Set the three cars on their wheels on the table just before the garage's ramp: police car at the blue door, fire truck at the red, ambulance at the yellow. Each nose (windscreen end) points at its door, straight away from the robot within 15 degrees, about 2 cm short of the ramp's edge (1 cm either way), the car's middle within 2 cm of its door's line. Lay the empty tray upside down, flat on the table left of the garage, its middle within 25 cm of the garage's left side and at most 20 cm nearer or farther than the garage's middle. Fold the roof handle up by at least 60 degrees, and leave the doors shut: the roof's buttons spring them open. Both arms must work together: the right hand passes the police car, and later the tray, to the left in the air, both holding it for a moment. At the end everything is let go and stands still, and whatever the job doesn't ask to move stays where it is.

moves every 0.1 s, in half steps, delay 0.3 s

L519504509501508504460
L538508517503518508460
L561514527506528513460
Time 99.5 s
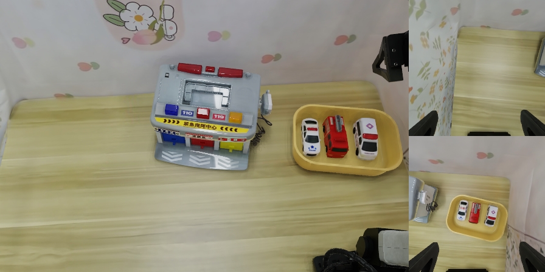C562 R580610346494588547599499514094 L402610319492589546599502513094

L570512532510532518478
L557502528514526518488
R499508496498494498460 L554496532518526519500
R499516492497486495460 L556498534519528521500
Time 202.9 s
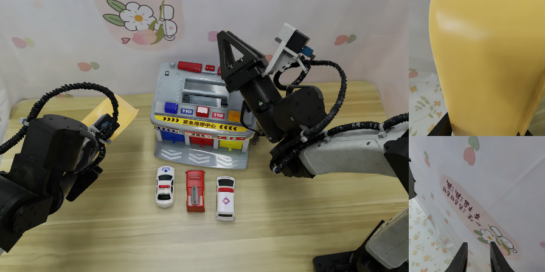C562 R505606362449459576539567563026 L436642322480570569562564454058

R496494497 L466534528521486564490
R494502499 L466532526521486564490
R494506499 L471542520518488555490
R496506499 L475552517518488547490
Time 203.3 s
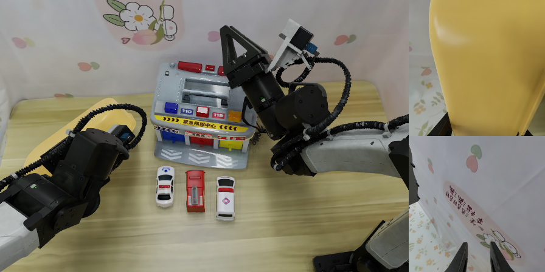C562 R507603362450457575537568563026 L433651326460557571544581460058

R496506499 L481552509516490532490
R498504500 L485548504513492522490
R498504500 L490532501512494514490
L492524499511494510490
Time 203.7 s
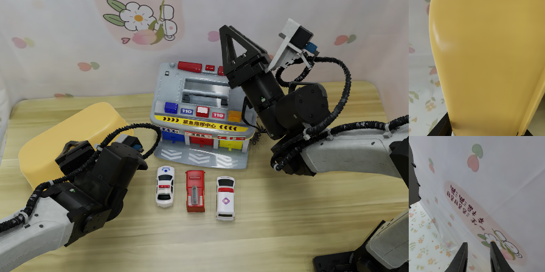C562 R506604361449457575536568564026 L430662328447544572526590464058

L493520493505496509490
L493518489499498508490
L492516487497500508490
L492518487495500509490
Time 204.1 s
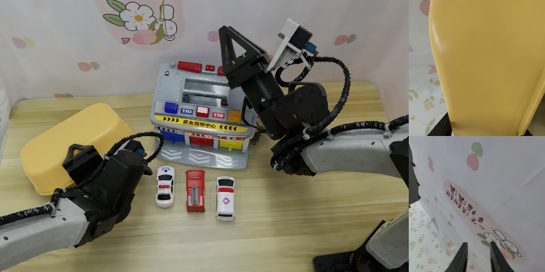C562 R506604362449457575536568564026 L430665330444537574524593471058

L492518485495500509533
L492518483493498509533
L495518481493498509528
L494514483495498507500
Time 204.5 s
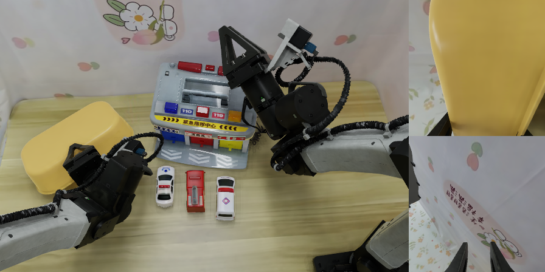C562 R506604362449457575536568564026 L430665330444537575525593473060

L497522479495496507500
L498534473495496507500
L498540471495494507500
L494536471497494508500
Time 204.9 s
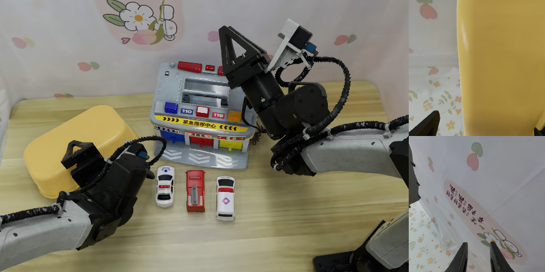C562 R506604362449457575536568564026 L431666330445537575524593472090

L489526476499492506500
L487518478499494508500
L486510482499494508500
L484506484499494508500
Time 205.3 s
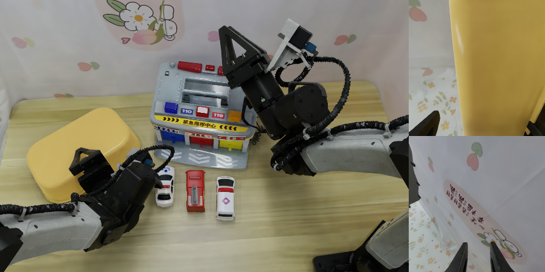C562 R506604362449457575536568564026 L433672327446538575523592470090

L489504480495494505500
L494504473492494503500
L503504462484496498500
L514498460479496493500
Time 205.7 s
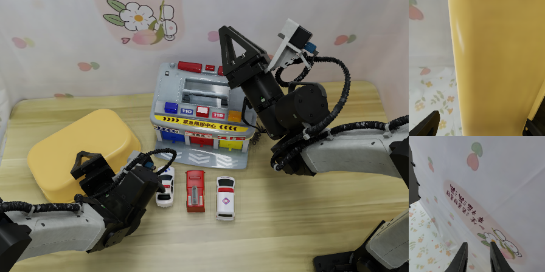C562 R506604362449457575536568564026 L433673326445538575524592470090

L515470464481496491500
L511452467485494492500
L496460469486494496500
L490464472488496502500
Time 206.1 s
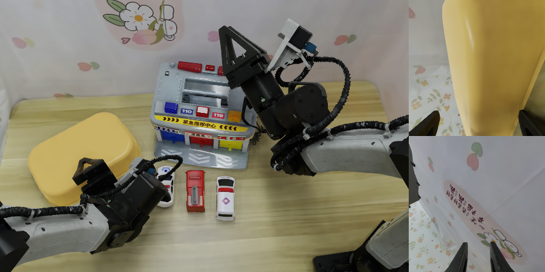C562 R506604362449457575536568564026 L436673323447544572527590465090

L486468474487496506500
L491464479489498505500
L494462483492498503500
L494466485494498503500
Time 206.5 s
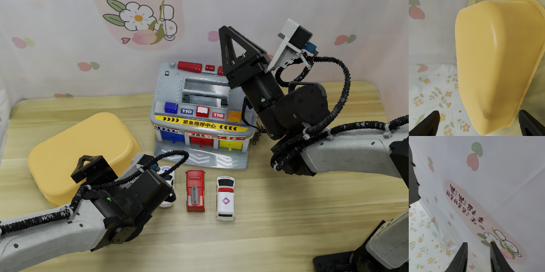C562 R506604362449457575536568564026 L437667320447547570530588463090

L494472485494498503500
L494474487494498503500
L494472487494498503500
L494468487
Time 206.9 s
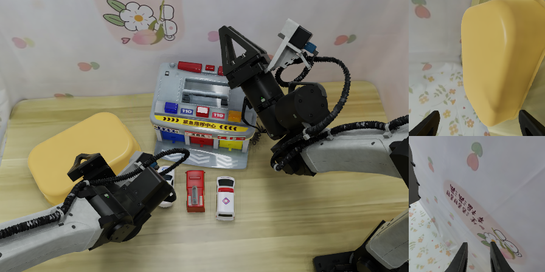C562 R506604362449457575536568564026 L438663320447548570530588463090

L495474489
L493480489
L493486489
L493486489
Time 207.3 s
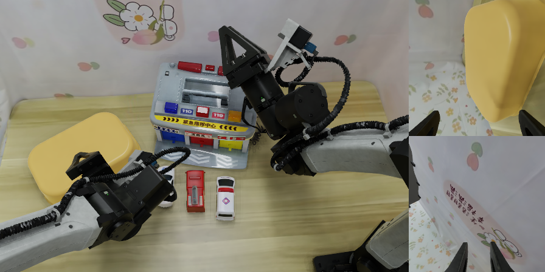C562 R506604362449457575536568564026 L438661319447548570530588462090

L495486491
L495486491
L495488493
L495494493
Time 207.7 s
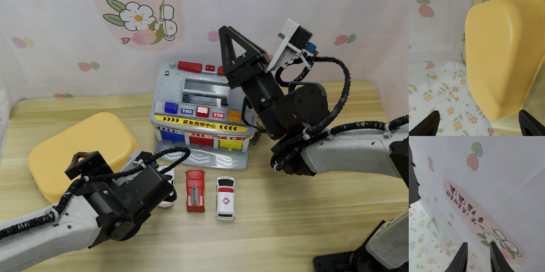C562 R506604362449457575536568564026 L438660319446548569529588461090

L495500493
L497502495
hold
hold
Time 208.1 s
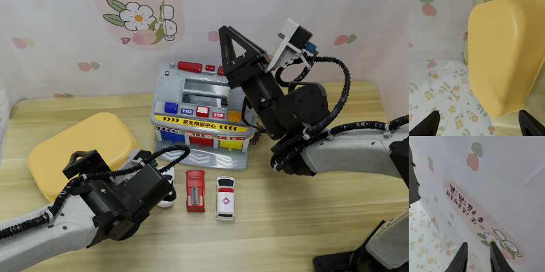C562 R506604362449457575536568564026 L437658318446549568529587461090

hold
hold
hold
hold
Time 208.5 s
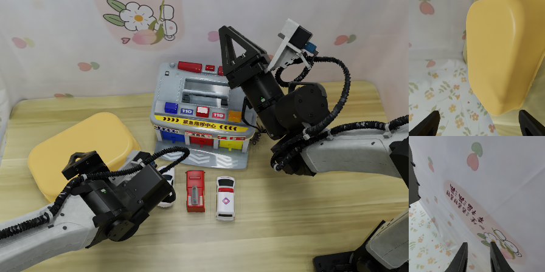C562 R506604362449457575536568564026 L437658318446549568529587460090

hold
hold
hold
hold
